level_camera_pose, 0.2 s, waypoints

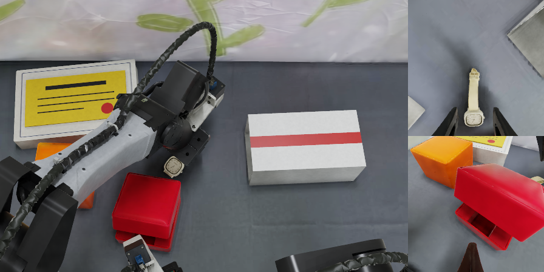R -101 885 143, -36 53 76, 90 -1 44, 0. L -27 881 362, 23 94 26, 76 0 -66, 42. Camera 954, 0 92 39, 100 0 0
R475721286464553576590499544000 L493720341523594526576500434042

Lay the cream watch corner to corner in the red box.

R475721285464554576590499544000 L493725341523594526576500435042
